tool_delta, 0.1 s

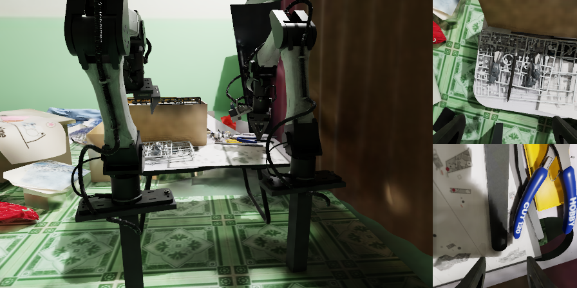R 154 270 1133, -1 100 7, 24 -7 97, 45. L -237 148 923, -13 89 43, 96 0 28, 93. Camera 315, 0 26 97, 100 1 0

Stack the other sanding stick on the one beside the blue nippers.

R501496508503499501501 L500500500500500500501
